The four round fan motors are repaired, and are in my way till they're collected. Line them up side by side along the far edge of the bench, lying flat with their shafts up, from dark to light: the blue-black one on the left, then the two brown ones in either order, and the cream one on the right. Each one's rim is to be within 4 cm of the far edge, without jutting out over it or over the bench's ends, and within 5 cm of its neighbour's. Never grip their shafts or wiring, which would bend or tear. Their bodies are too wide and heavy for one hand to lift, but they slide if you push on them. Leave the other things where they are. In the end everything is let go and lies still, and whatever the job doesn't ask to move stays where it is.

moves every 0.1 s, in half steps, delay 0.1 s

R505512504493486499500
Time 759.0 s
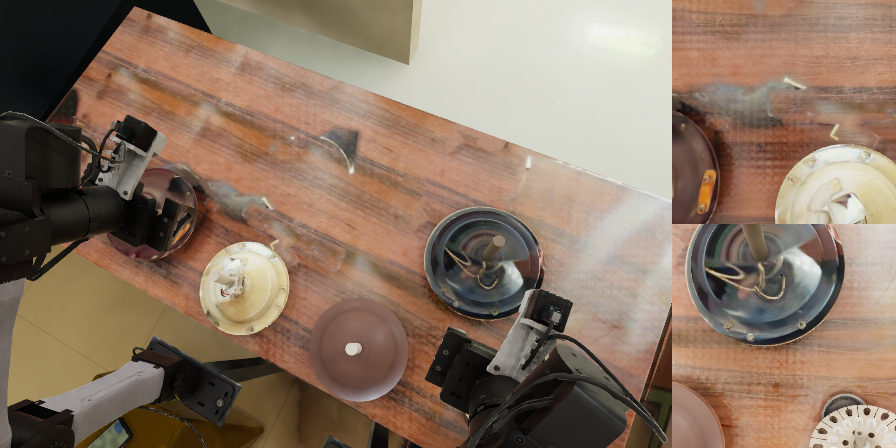C573 R533638249523587543590499456092 L423639301522588543589500455092

R511522509484472500500
R527550520475452502500
R539570528466436506500
R554582532468426507500
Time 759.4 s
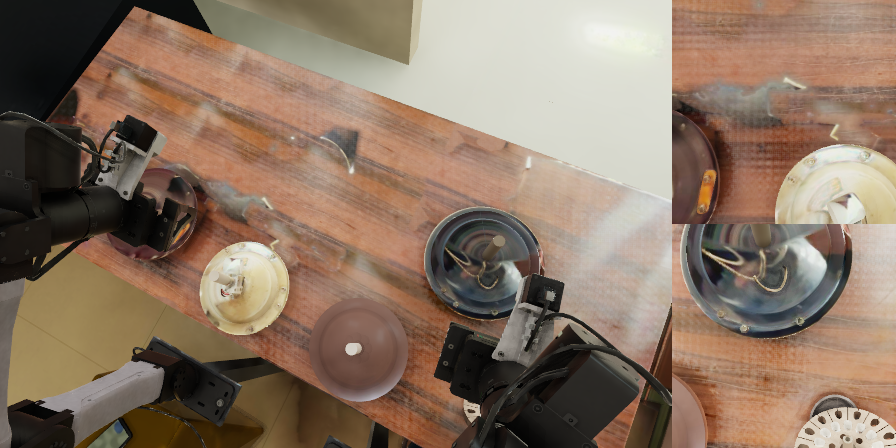C573 R537644252517591537595496468092 L423639301522588543589500455092

R559586536471418510500
R561590536480414512500
R563592534487414513500
R564594535497412513500
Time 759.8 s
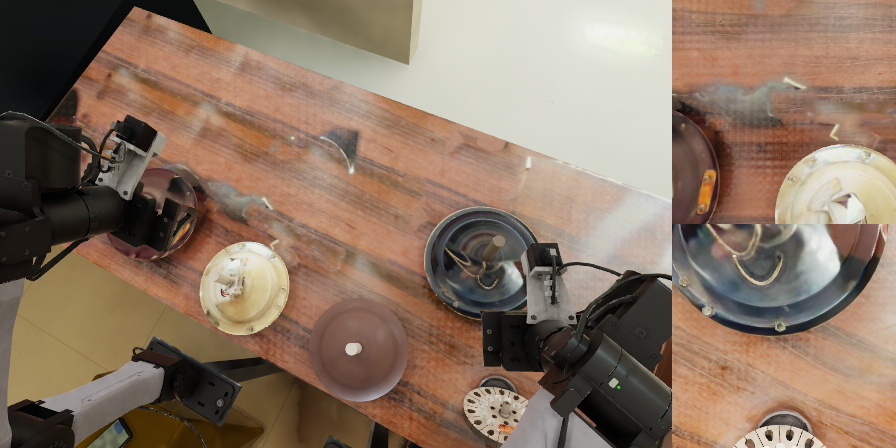C573 R549661258501597523600498504092 L423639301522588543589500455092

R568592541505410512500
R571596546515410510500
R572598548523412506500
R562602541529418509500
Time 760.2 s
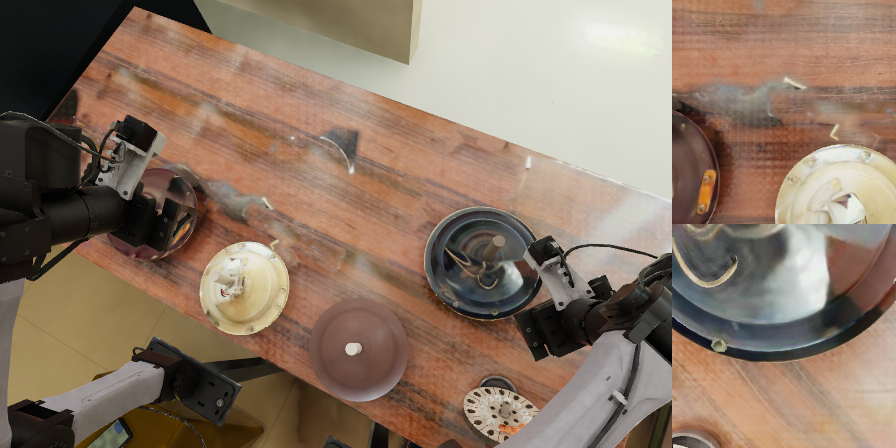C573 R562679264487597518590504543092 L423639301522588543589500455092

R557602538534426510500
R538596532535440514500
R520588529537454518500
R501574524533466520500
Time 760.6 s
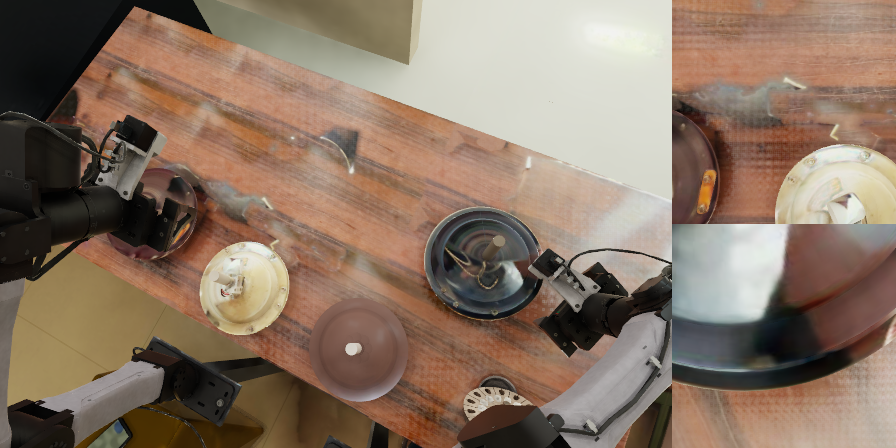C573 R571698268475594523571502570092 L423639301522588543589500455092

R491562524529476522500
R484550516520486522500
R479542509513492522500
R482516500507498516500
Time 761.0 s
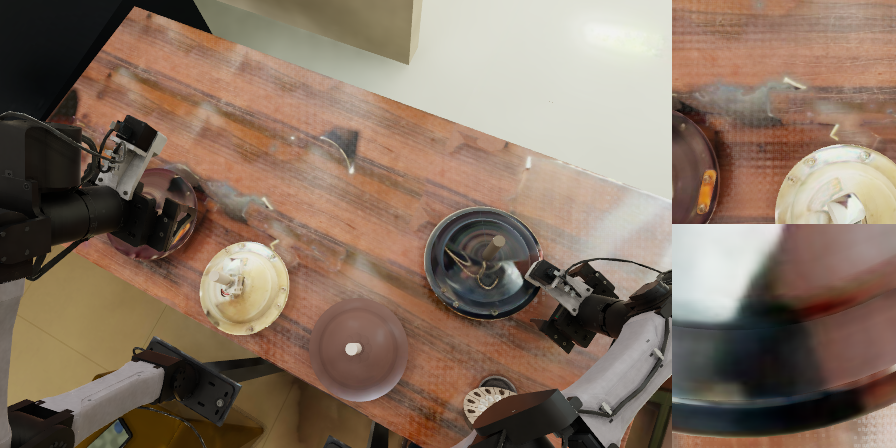C573 R572708271467590528562498578092 L423639301522588543589500455092

R482494493501500511500
R481492492498502512500
R482492490498502512500
R482492490498502512500
R482492490498502512500
R481492492498502512500
R482492490498502512500
R482492490498502512500
R482492490498502512500
R482492490498502512500
R482492490498502512500
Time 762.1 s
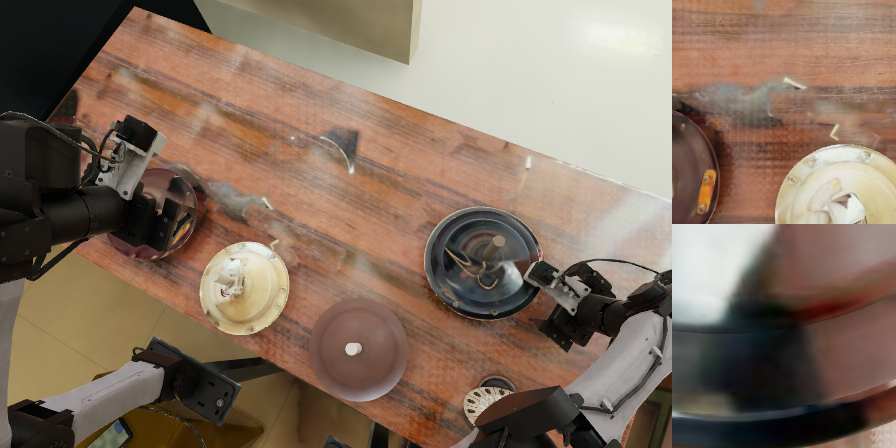C573 R572709271466589529561497579092 L423639301522588543589500455092

R484492492499502510500
R487492494501500508500
R490494497500500506500
R491496498
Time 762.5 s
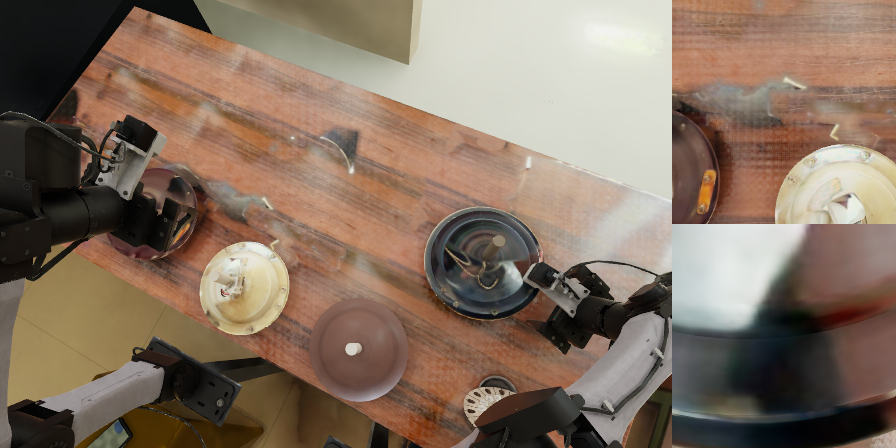C573 R570709270463589529562500578092 L423639301522588543589500455092

R493496499
R494496500
R494496500
R494496500
R494496500
R494496500
R494496500
R494496500
R494496500
R496496499
R497498500
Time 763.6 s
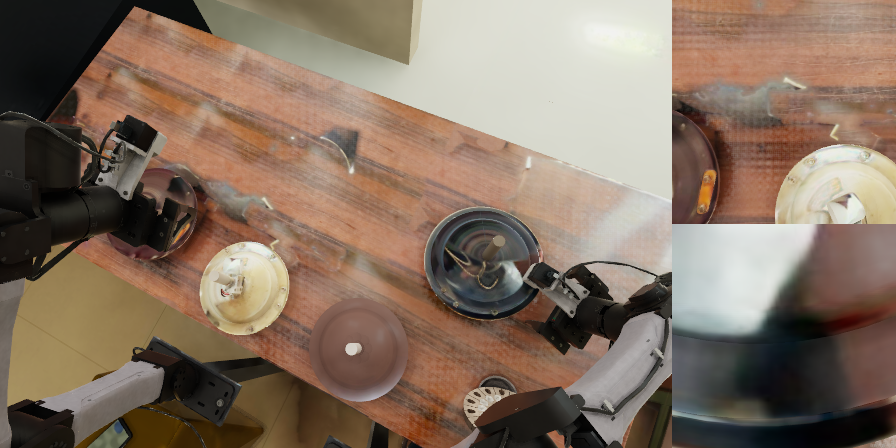C573 R570709270463588529562501578092 L423639301522588543589500455092

hold
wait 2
R490494515503504500500
R480490533505506497500
R464490543507506498500
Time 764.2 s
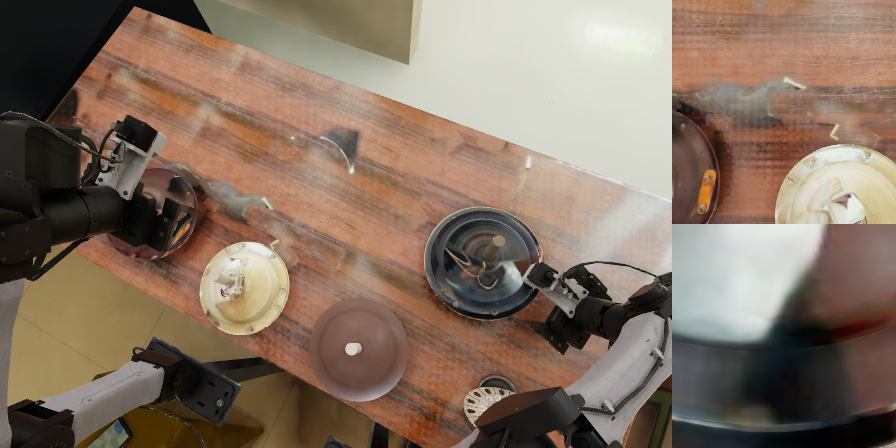C573 R568709270461587529563503578092 L423639301522588543589500455092

R462482554509504495500
R448470569514498496500
R438468574514494499500
R408466585515486507500
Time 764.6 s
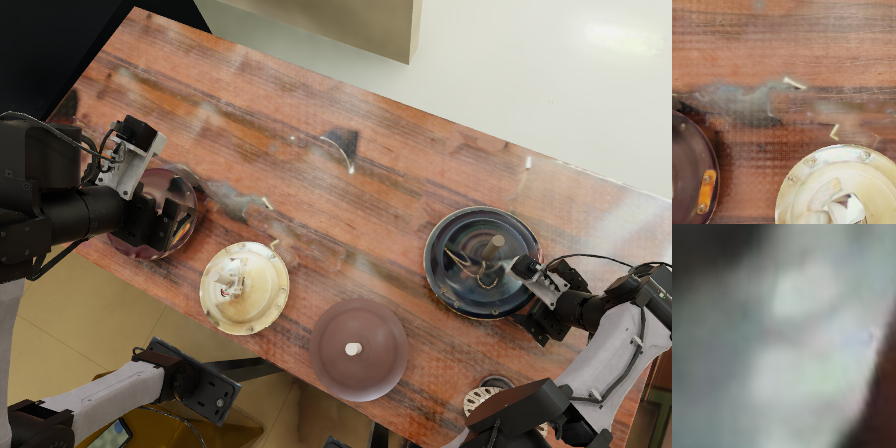C573 R562711273459587528564505576092 L423639301522588543589500455092

R371462604517480514500
R345462620518476515500
R328460627518476515500
R329456623520476514500
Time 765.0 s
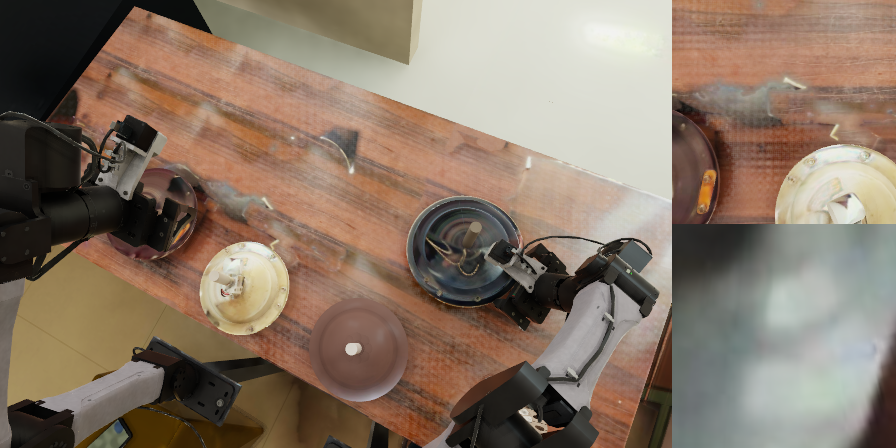C573 R552711282458587525560506580092 L423639301522588543589500455092

R337454614521480512500
R350450604521484510500
R358450598521490510500
R359446596522492508500
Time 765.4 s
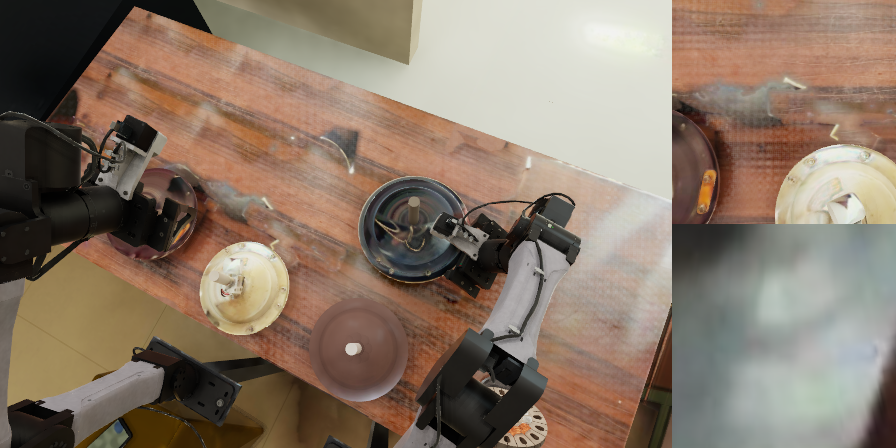C573 R531712294453586520550507586092 L423639301522588543589500455092

R357446599522494508500
R350444601525494508500
R345442605525494508500
R343444606526498509500
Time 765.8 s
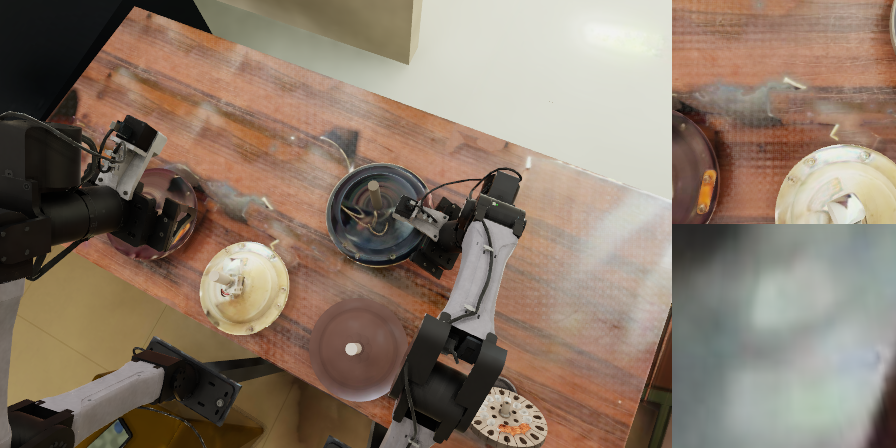C573 R514712302453586518548508587092 L423639301522588543589500455092

R345444610528498507500
R350450617530502507500
R356454622532504506500
R356460625532506506500
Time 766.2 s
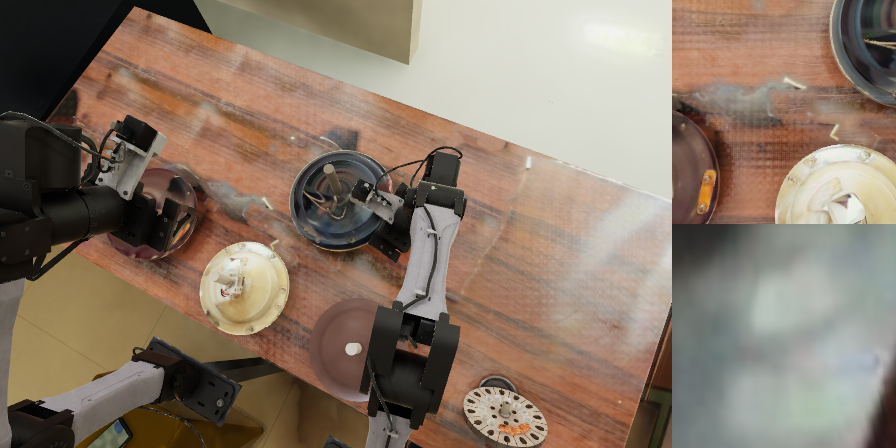C573 R498712309453587517549509587092 L423639301522588543589500455092

R357466628535508505500
R352464629536512510500
R350462630539514512500
R346456632541518516500
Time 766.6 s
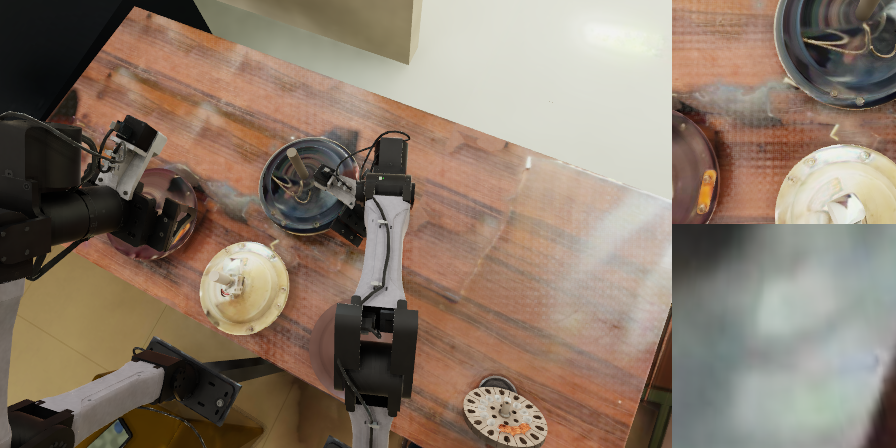C573 R480712318457588520553507584092 L423639301522588543589500455092

R343450635546518517500
R343444635549520520500
R344438633550520521500
R353434625550518521500
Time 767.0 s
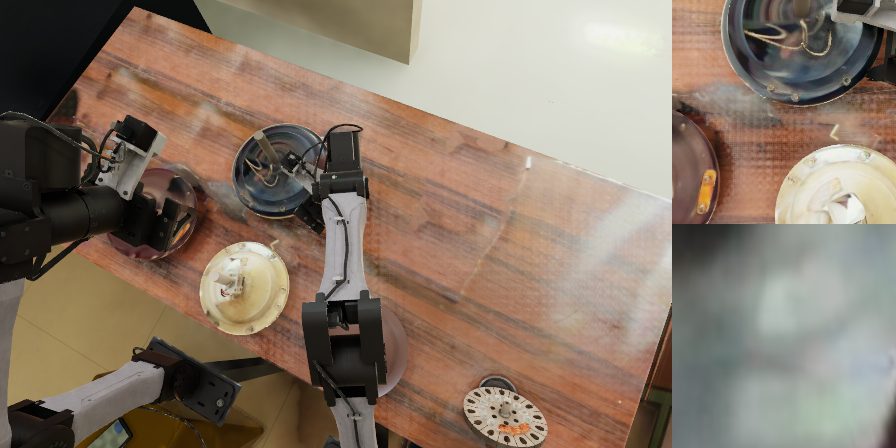C573 R463713326458587526561506579092 L423639301522588543589500455092

R363430620551518520500
R377430613551514520500
R385428607551512520500
R395426600551506517500
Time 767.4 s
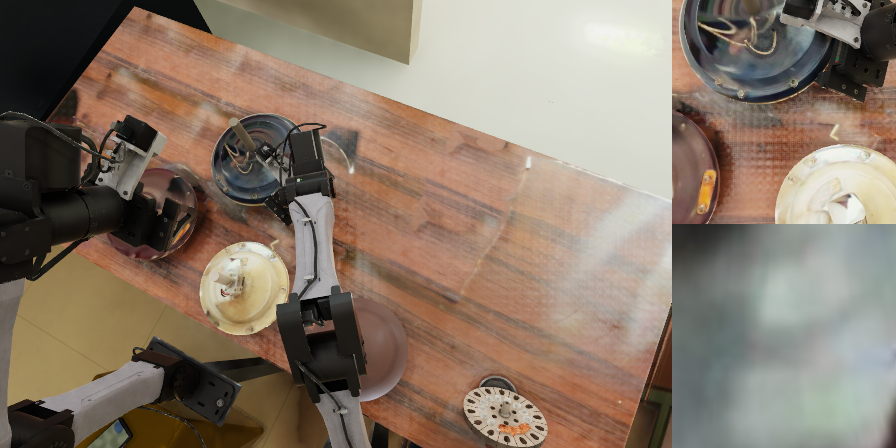C573 R450713331459585533569505573092 L423639301522588543589500455092

R402426595551502517500
R416426588551498514500
R427426585550496515500
R456436562542496512500
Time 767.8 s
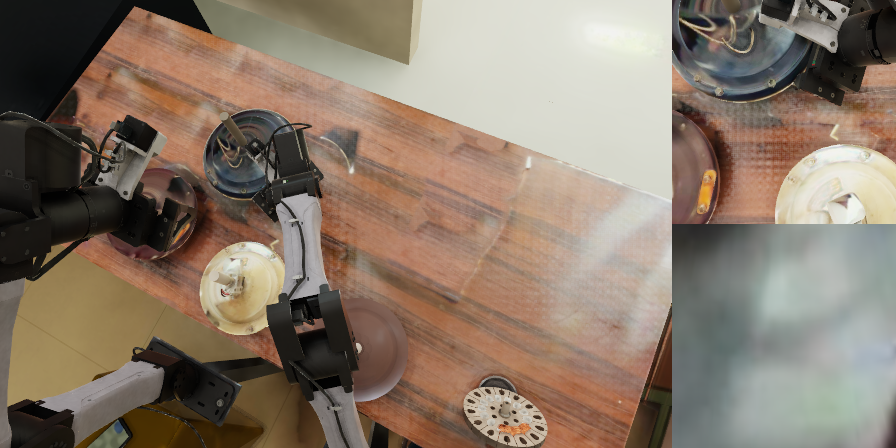C573 R445713334460584536572504570092 L423639301522588543589500455092

R481446544536498507500
R506446515529496506500
R530446489522494505500
R529458493516498500500
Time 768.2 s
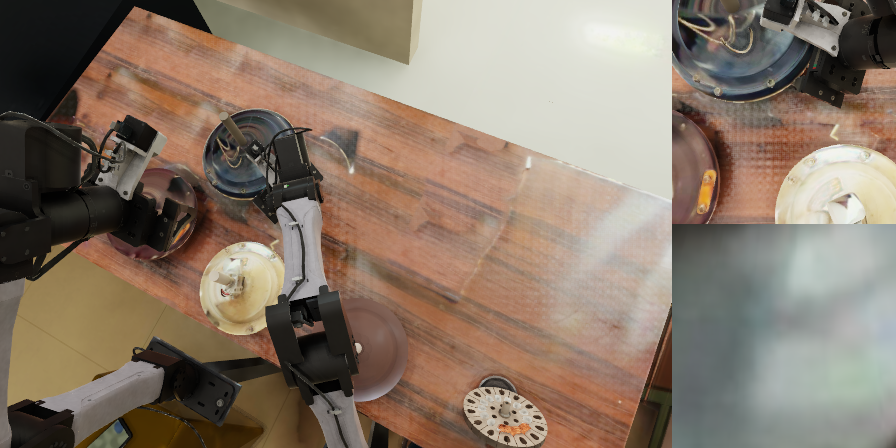C573 R445714332458583537571504571092 L423639301522588543589500455092

R523470519517502499500
R510470537520504498500
R499470536520502498500
R497470534520502498500
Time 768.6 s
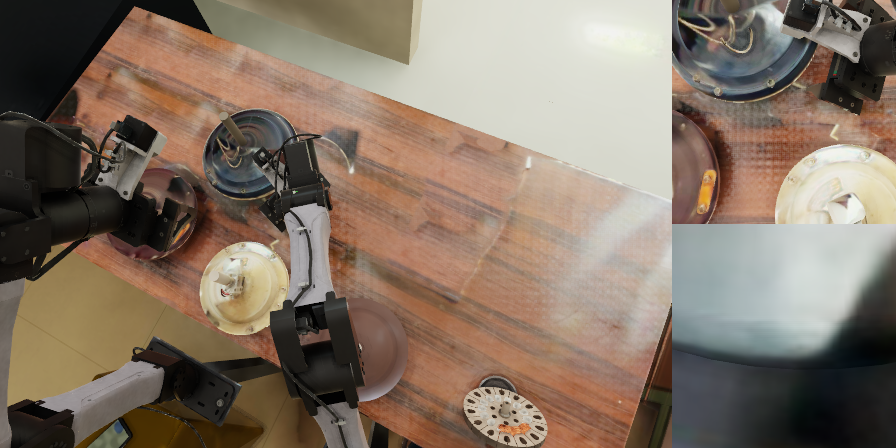C573 R449713328458583536571506571092 L423639301522588543589500455092

R497470534520502498500
R497470534520502498500
R497470534520502498500
R497470534520502498500
R497470534520502498500
R499472533517502499500
R499476526514502499500
R499478520511500499500
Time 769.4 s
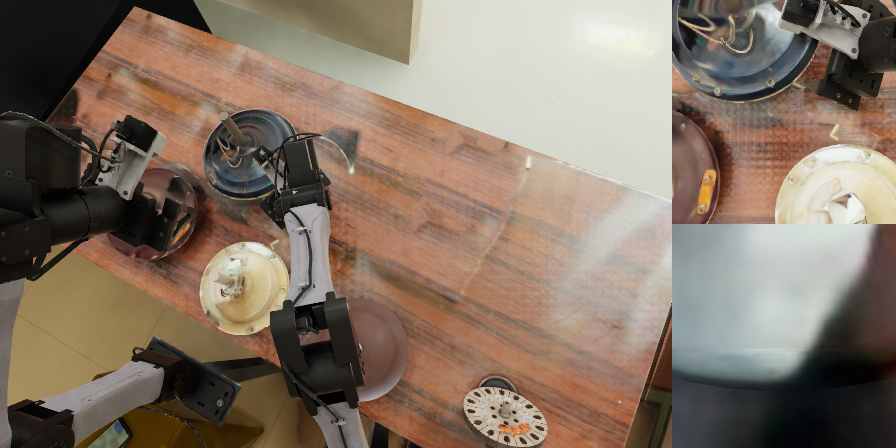C573 R449712330459582539571503570092 L423639301522588543589500455092

R499480517510500501500
R500480516508500499500
R498480514508500499500
R500482513508500499500
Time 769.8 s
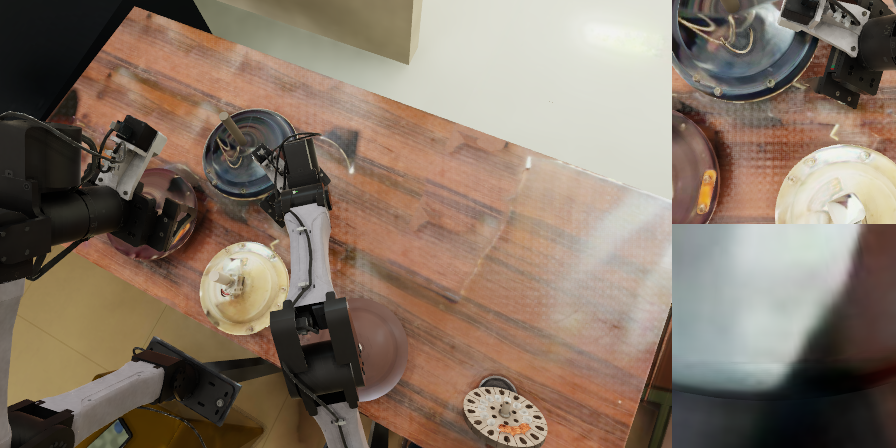C573 R449712331459582540571501570092 L423639301522588543589500455092

R500482513507500501500
R500482513507500501500
R498482512507500501500
R497482510507500501500
R497482510507500501500
R498482512507500501500
R499482510506500500500
R499484510
R499484510
R499482510
R513482485490516502500
R526482457475530505500
R539454426464550506500
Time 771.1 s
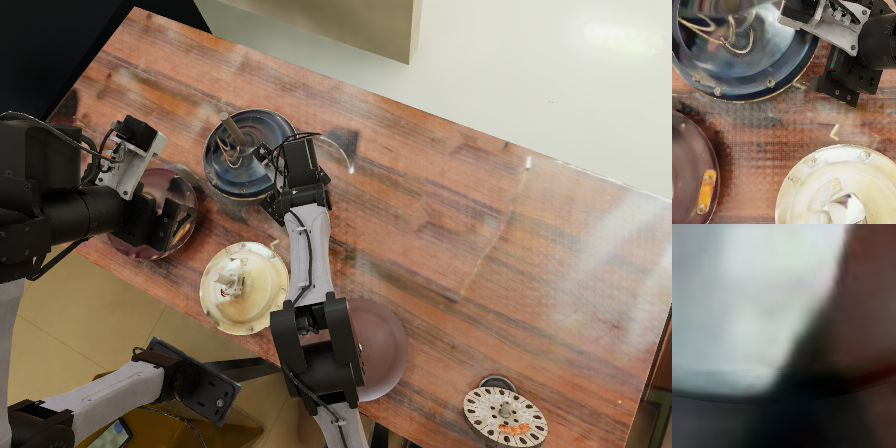C573 R449712331460582541573502568092 L423639301522588543589500455092

R545430402458566504500
R551408383462574499495
R551404371467578496495
R551414355471578494490 L500518518500488500500
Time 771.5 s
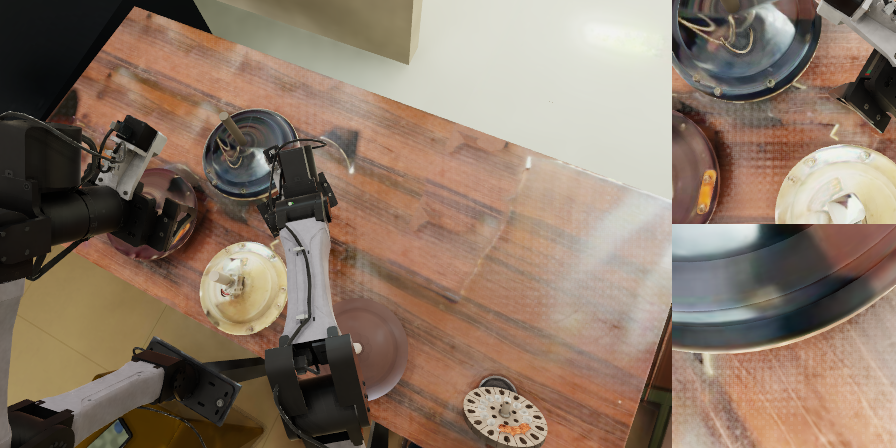C573 R456699318469587538589512545089 L423639301522588543589500455092

R545426347475576492492 L500538537500476500500
R543438340481572492489 L509586555494462498500
R544442339488570490492 L519620568491454495500
R543444340496566492489 L526646572492448494500
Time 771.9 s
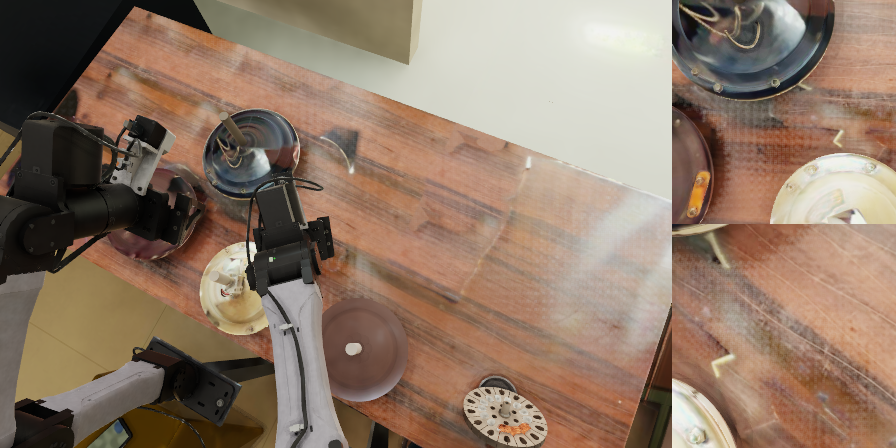C573 R461684295483590540598513513076 L424648304518589541593498463092

R541446342504562493492 L529650574498446493500
R539450347510556498500 L529648571509446492500
R538454352513550503500 L529642571516446493500
R536464373515540507500 L526634566522452495500
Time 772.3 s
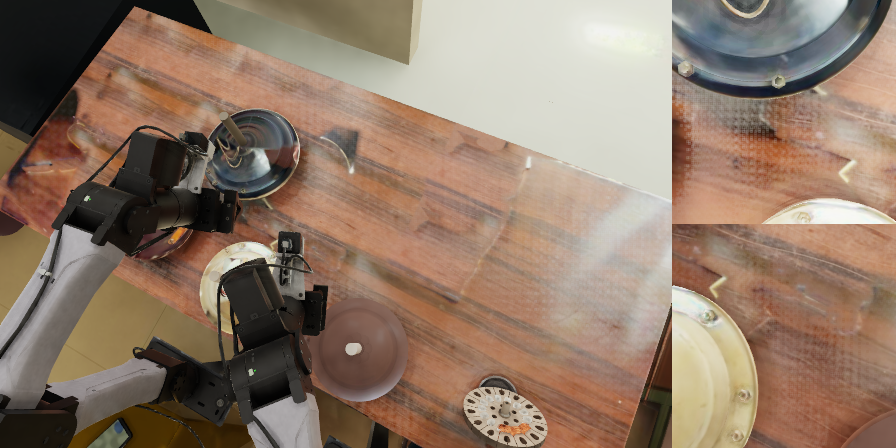C573 R463671271493587548599513490066 L428675310509593535599496485092

R534472390515534507500 L523626563525458498500
R531484416512526507500 L515602554527470502500
R528494432509520508500 L508584546526480506500
R525500451505516504500 L505562538525486508500
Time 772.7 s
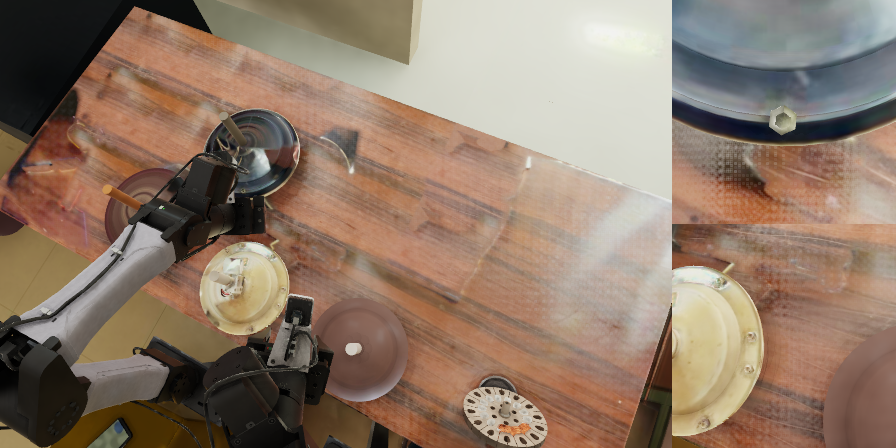C573 R465664255492581559596523483066 L431697314502592539600497500092

R520504464504510501500 L502550528522490508500
R508502484500504500500 L500542513515494510500
R500502497500502500500 L497536500508496509500
R500504503 L500512503506500505500
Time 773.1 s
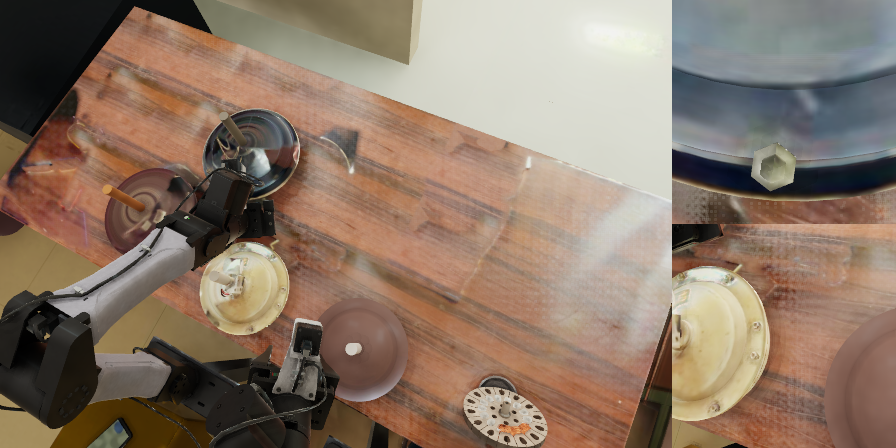C573 R467661249489576563594529482066 L431707316498589545600501503092

R500506503 L506494508507502501500
R500506503 L505490509506502500500
R500506503 L503490505
R500506503 L503492505
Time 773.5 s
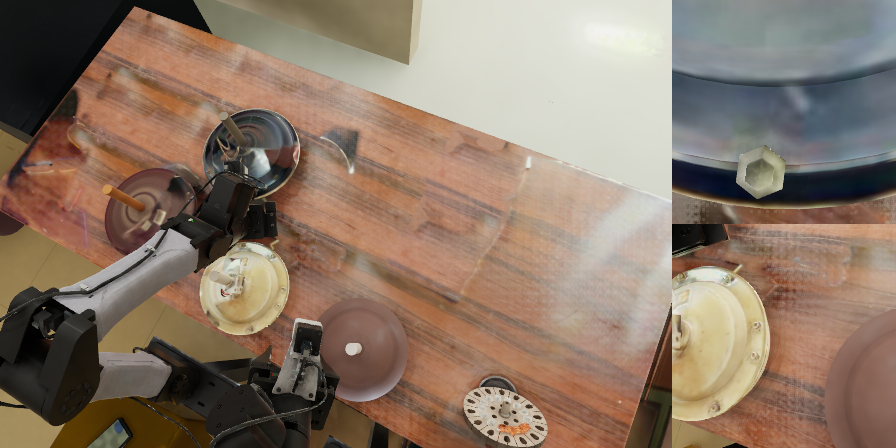C573 R467661249489576564594529482066 L432708317498589546600501503092

R500506503 L503492505
R500504503 L503492505
R500504503 L503492505
R500502503 L503492505
R503502503 L503492505
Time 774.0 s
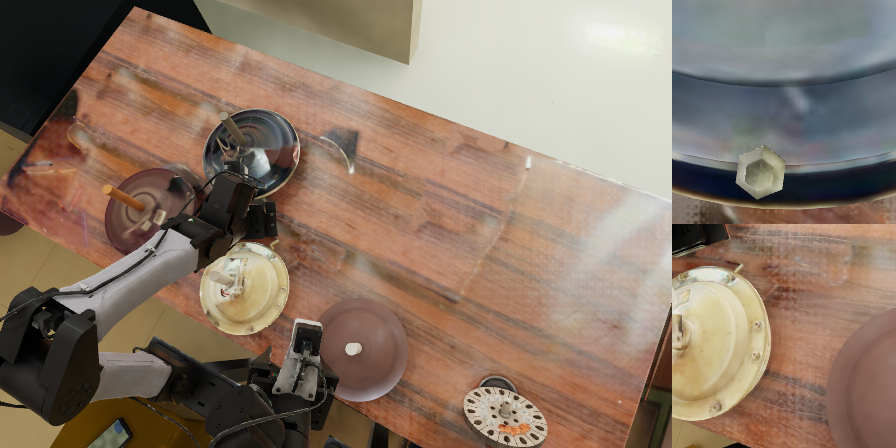C573 R466661249489576563594529482066 L432708317498589546600501503092

L502492504
L502492504
R503502503 L502492504
R503502503 L502492504
L502492504
L502492504
L502492504
L502492504
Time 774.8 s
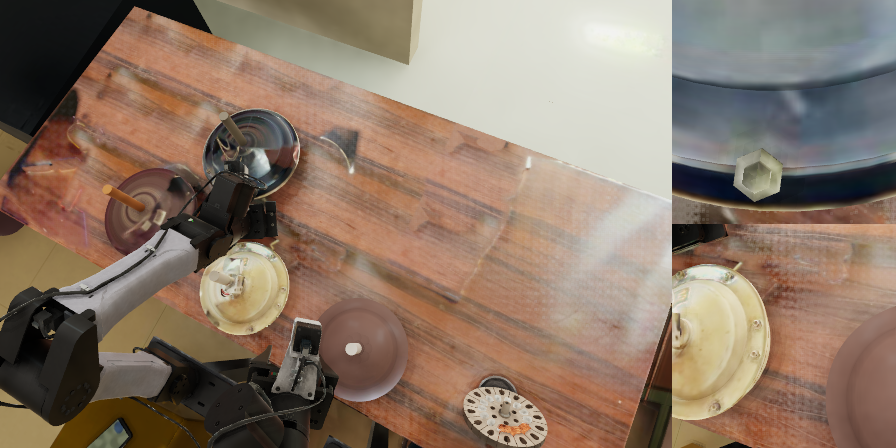C573 R466661249489577563594529481066 L432708317498589546600501502092

L500494503
L500494503
L500494503
L500494503
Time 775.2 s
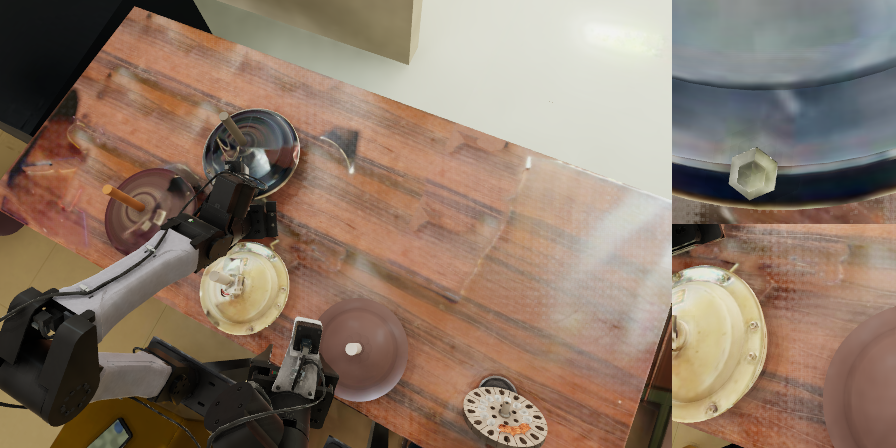C573 R467662249490577563594528481066 L432708317498588547600501502092

L500494503
L500496503
L500496503
L499496502
L499496502
L502500523503502500500
L507504542503504500500
L505508556
L502520559
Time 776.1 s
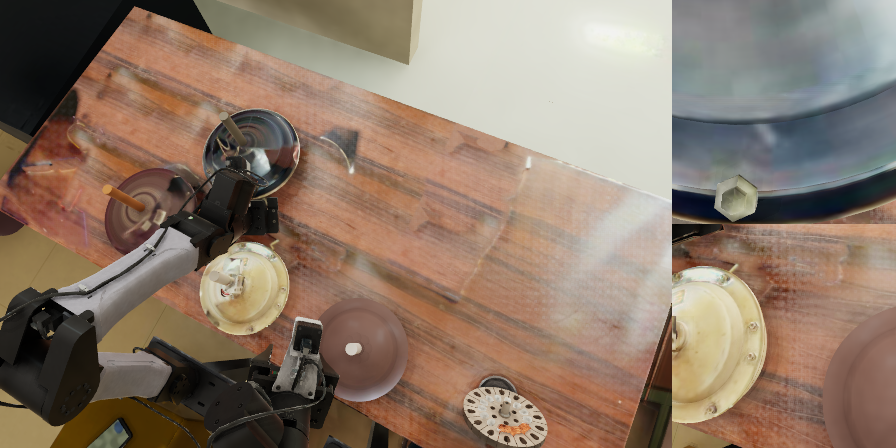C573 R467662249490577563594528481066 L434706320499587550600501500092

L490520562497496500500
L487512565500492497500
L491488602512490492500
L497464638526490488500
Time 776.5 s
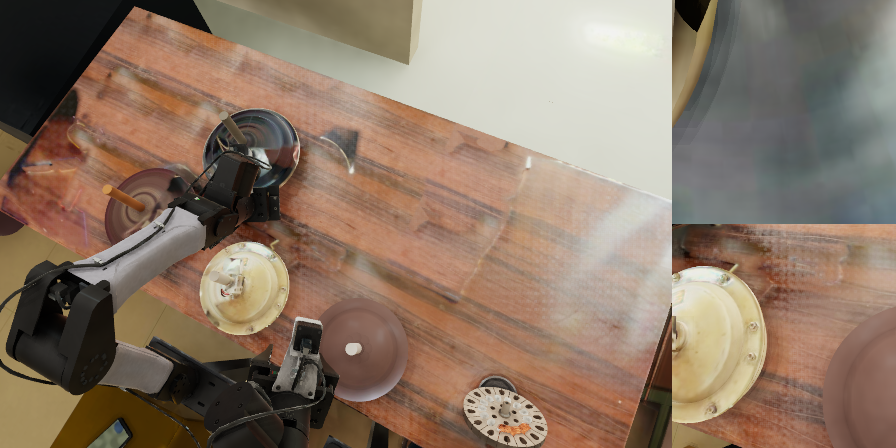C573 R467662249490577563594528481066 L432709326495589546600504502092

L499460663532492487500
L493456679534492487500
L483456682533492489500
L476460675532492490500
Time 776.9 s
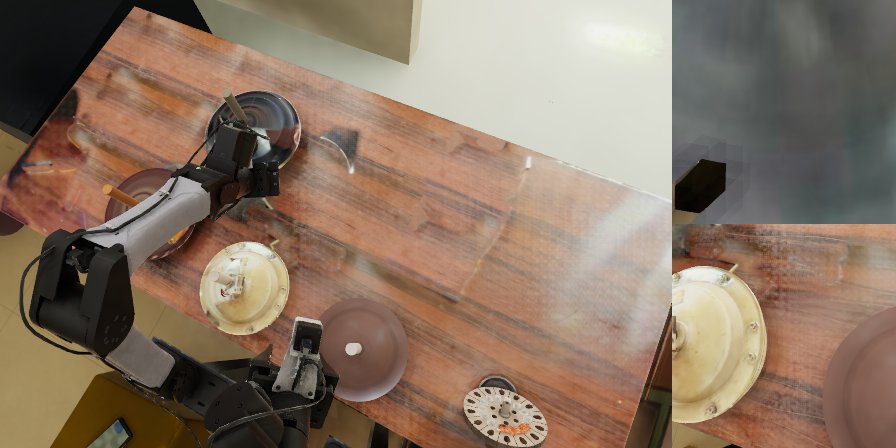C573 R467662249490577563594528481066 L431709340495589546600503504092

L470464660529494490500
L465470645525494492500
L463474628524496494500
L463478615521496494500
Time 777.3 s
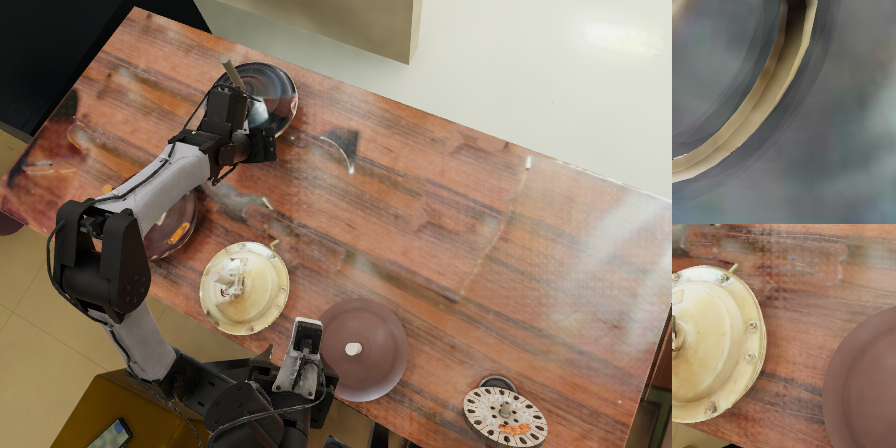C573 R467662249490577563594528480066 L429707358497587550600501504093

L464478605521496494500
L465480601521494494500
L467478592524494494500
L467478587524492494500
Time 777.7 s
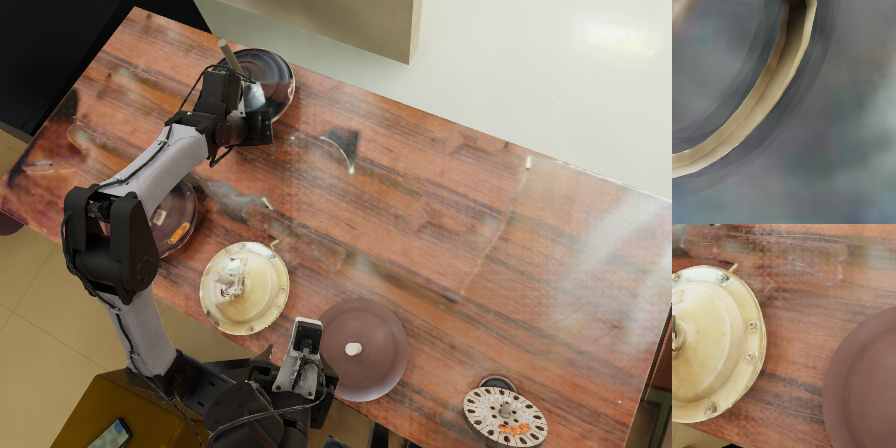C573 R467662249490577563594528480066 L427707367498587550600501503093

L470478574524492494500
L472478568524492494500
L476486535515490494500
L481496505509490495500
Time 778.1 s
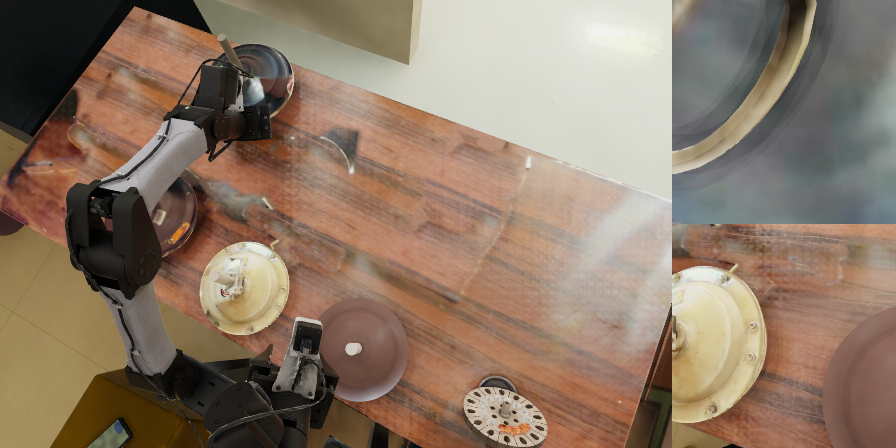C573 R467661249490577563594528481066 L427707369498586550600501502093

L481496466503488497500
L482500428497486500500
L486504436493488499500
L493512468493494496500
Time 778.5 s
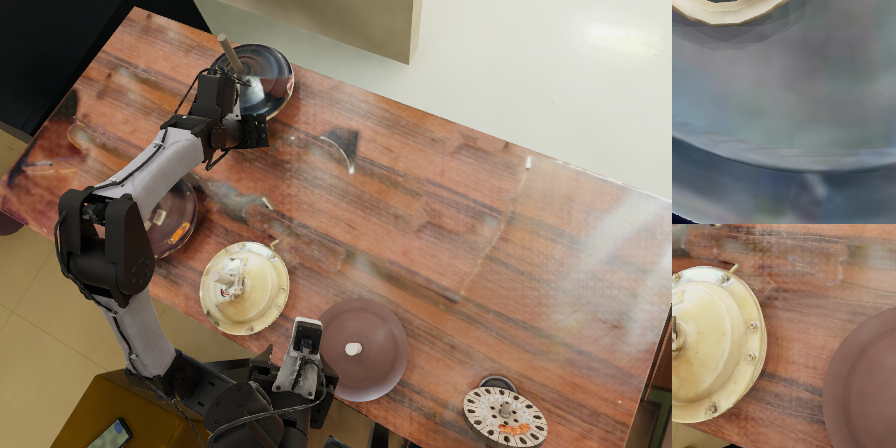C573 R467661249490577563594528481066 L425707363496587550600502504093

L501518490494496495500
L499522489494496495500
L499522489494496495500
L499522489494496495500
L499522489494496495500
L499522489494496495500
L499522489493496496500
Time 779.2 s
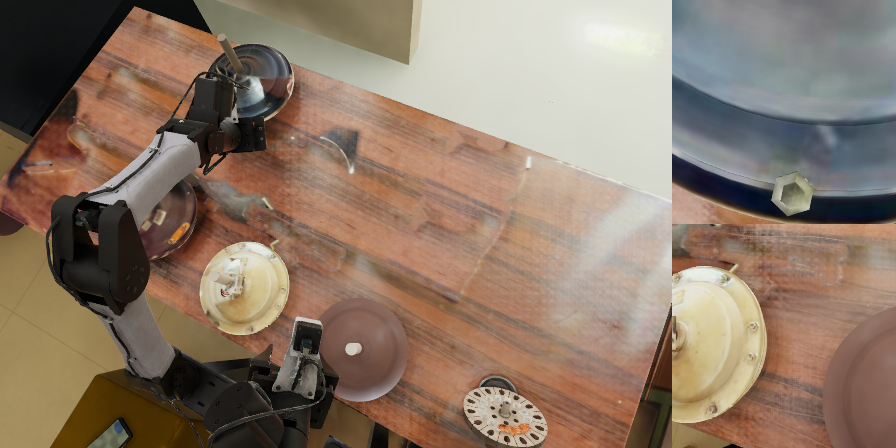C573 R467661249490577563594528481066 L424706362496586550600502505093

L501522490493498496500
L499520492494498498500
L499520492494500498500
L499520492494500498500
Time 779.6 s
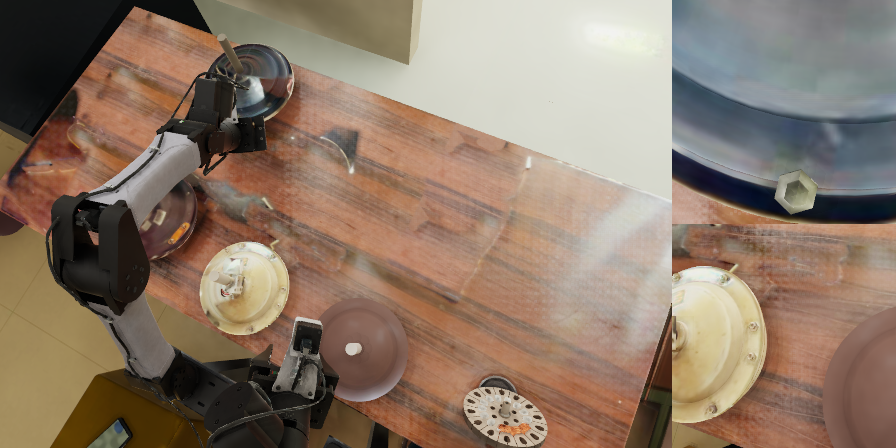C573 R467661249490577563594528481066 L424706361496587550600501507093

L499520492494500498500
L499520492494500498500
L499520492494500498500
L499520492494500498500
L499520492
L499520492
L498518493
L500514494
L500514497
L500512497
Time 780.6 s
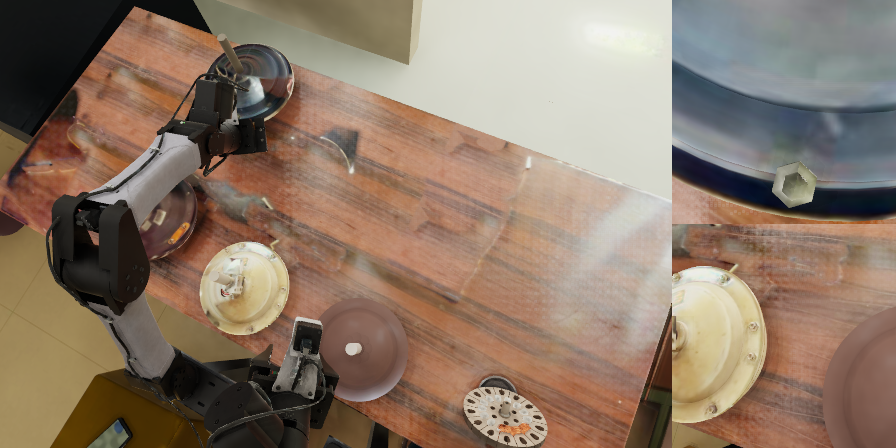C573 R467661249490577563594528481066 L425707361497587549600500507093

L500512497
L500512497
L500512497
L500512497
L497510497
L498506499
hold
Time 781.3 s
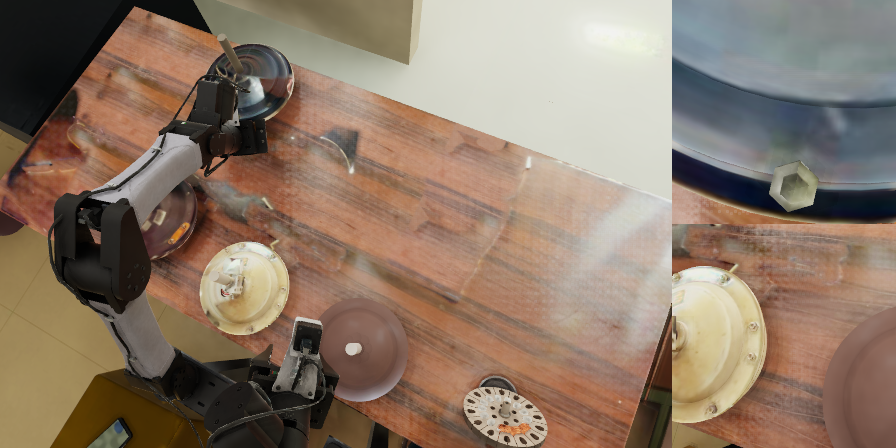C573 R467661249490577563594528481066 L425708360497588548600500507093

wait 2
R513526485490512497500 L498486475497492497500
R524552471478526495500 L496470449494486495500
R529584443466538490500 L488450409490476494500
R534608422456546487500 L481414382491468492500
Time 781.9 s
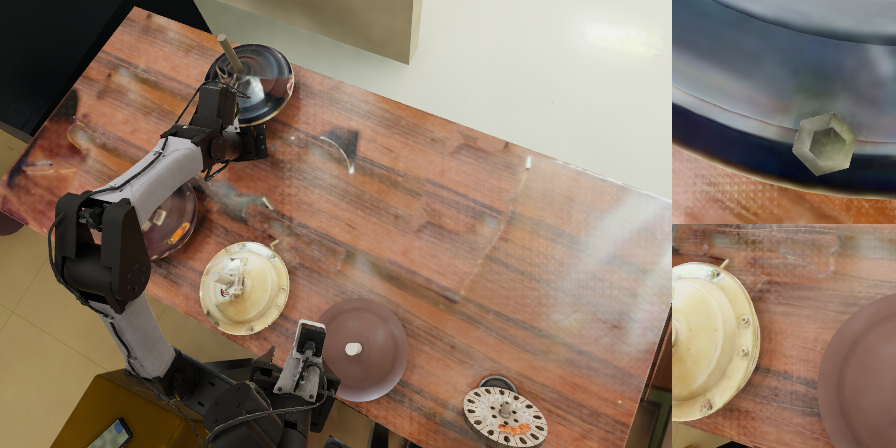C573 R467663247493579561593528474066 L423711355495590543599500511093

R534630406451546477500 L485388365495464488500
R538638402452548470500 L487388356496462483500
R531636414467540467500 L486414342491460477491
R525632430482534469500 L484440332484456469491
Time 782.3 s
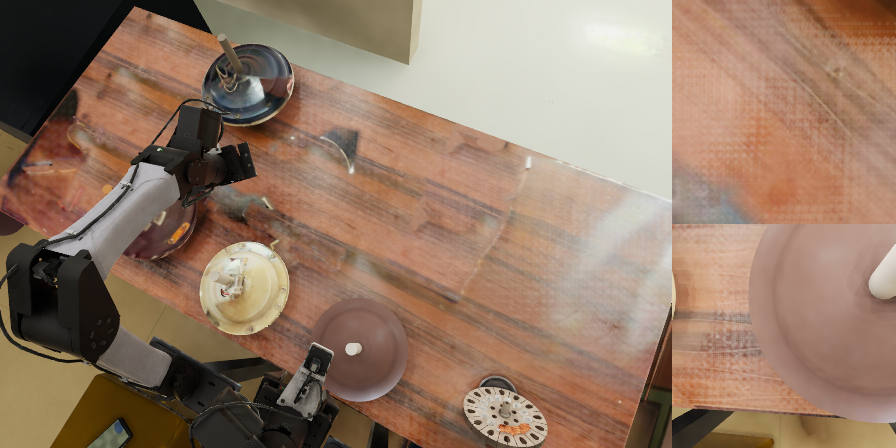C573 R468681235508591541589512455066 L421698336495592539596493527091

R529616456502522476500 L477462332483450465490
R528600482520514483500 L468474335481444463495
R528576500529506490500 L460488349481438463493
R526558509531500494500 L451496360480430462500
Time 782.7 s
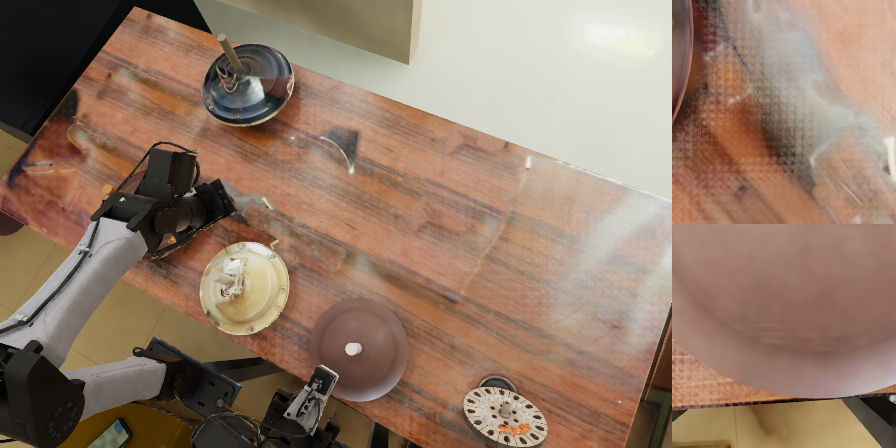C573 R470699227522590537586499449066 L418693311502595532585481550078

R528542507524500494500 L451506375478426464500
R530534502516498493500 L456510385477426462500
R524522496506498492500 L463512401476428464500
R521516491499496492500 L469512412476430464500
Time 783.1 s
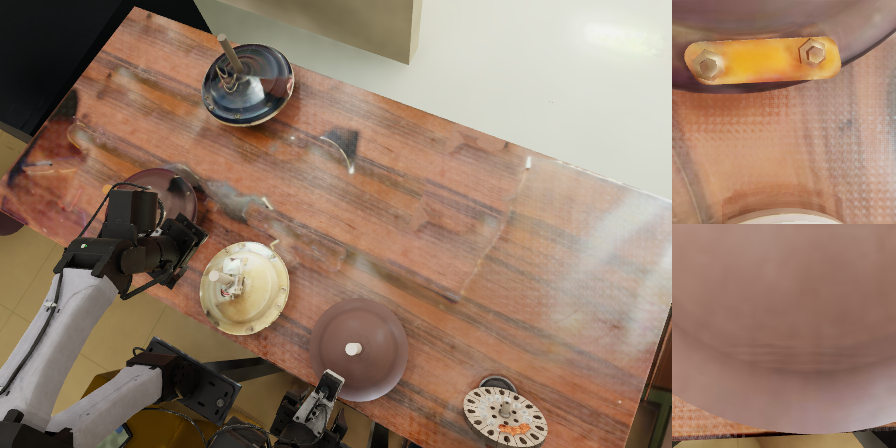C573 R472705228523587544586503450066 L409695296507596526560475576075

R518510491496496492500 L480512424476436464500
R521510491496496492500 L491512430476442467500
R519510490496498492500 L501514436473450467500
R518510491496498492500 L509518440472454468500
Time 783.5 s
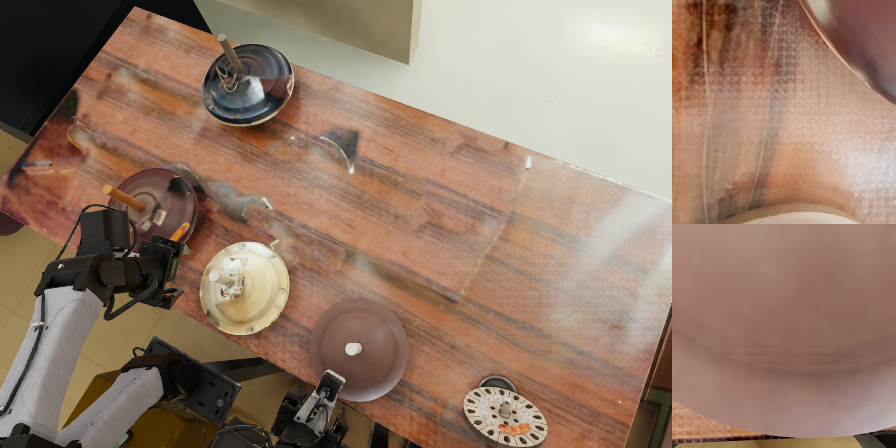C573 R472706228523586545587503450066 L403698285515597519522478595075

R519510490498498493500 L514518446472460468500
R521510491498498493500 L520520449470466470500
R519510490498498493500 L523518454472472471500
R519510490496498492500 L523516457475474474500
